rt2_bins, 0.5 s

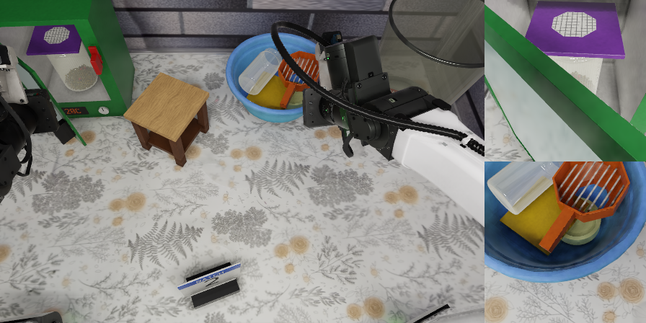R 416 -154 203, 70 11 -70, 16 -99 0, 0. L 411 363 217, 89 14 -42, 16 -99 -1, 0. Camera -3 -2 709, 49 -2 -87, 0 -100 2

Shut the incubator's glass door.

0 128 128 128 128 128 128 255 158 111 126 129 121 120 255
